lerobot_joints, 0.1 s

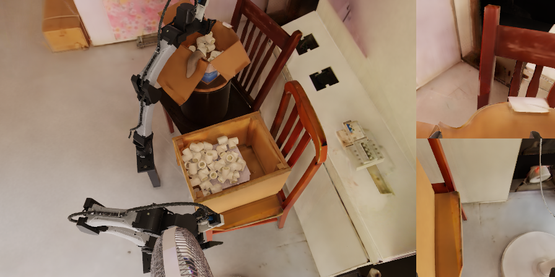R joints -19 50 64 -48 -14 -9, 269 -280 308, 85 -3 -53, -4 -100 0, 93. L joints 44 112 141 -45 0 0, 390 600 467, 70 66 -27, 69 -73 0, 63. Camera 194 -527 1348, 9 50 -86, 99 -17 0
{"right_j1.pos": -19.4, "right_j2.pos": 50.2, "right_j3.pos": 64.3, "right_j4.pos": -47.7, "right_j5.pos": -14.2, "right_j6.pos": -9.4, "right_grip.pos": 100, "left_j1.pos": 43.6, "left_j2.pos": 112.1, "left_j3.pos": 141.0, "left_j4.pos": -44.8, "left_j5.pos": 0.3, "left_j6.pos": -0.1, "left_grip.pos": 68}

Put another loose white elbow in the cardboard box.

{"right_j1.pos": -19.4, "right_j2.pos": 50.2, "right_j3.pos": 64.3, "right_j4.pos": -47.7, "right_j5.pos": -14.2, "right_j6.pos": -9.4, "right_grip.pos": 100, "left_j1.pos": 40.5, "left_j2.pos": 102.4, "left_j3.pos": 136.4, "left_j4.pos": -46.6, "left_j5.pos": 0.5, "left_j6.pos": 0.0, "left_grip.pos": 69}
